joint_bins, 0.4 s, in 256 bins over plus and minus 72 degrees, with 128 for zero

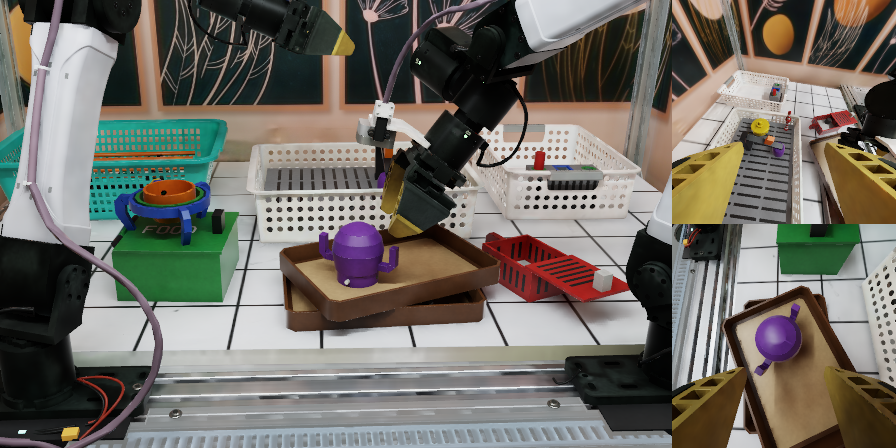R joints 39 82 52 -37 -29 -45, 199 -50 106, -2 59 -81, 100 -1 -4, 75. L joints -20 115 110 -41 56 35, 419 4 272, 7 -91 -41, -99 -11 9, 77. Camera -572 51 403, 93 -4 -37, -4 -100 0

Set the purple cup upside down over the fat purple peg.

129 128 128 128 128 128 208 128 128 128 128 128 128 213
